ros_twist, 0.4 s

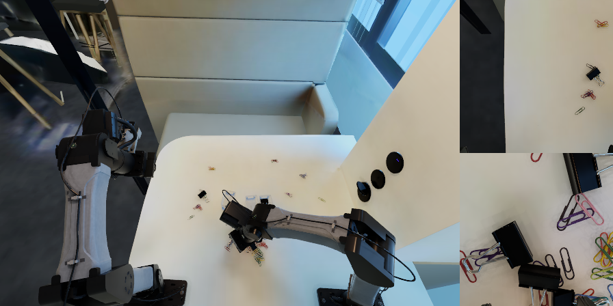R 172 31 53, 15 13 -98, 60 -80 -1, 53. L 276 357 316, 47 0 -88, 2 -100 1, 92. Camera -87 72 846, 63 2 -78, 5 -100 1

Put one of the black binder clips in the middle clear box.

right_twist: {linear: {x: -0.002, y: -0.002, z: -0.009}, angular: {x: -0.01, y: 0.01, z: 0.04}}
right_gripper: {position: 0.054}
left_twist: {linear: {x: 0.000, y: 0.000, z: 0.000}, angular: {x: 0.00, y: 0.00, z: 0.00}}
left_gripper: {position: 0.092}
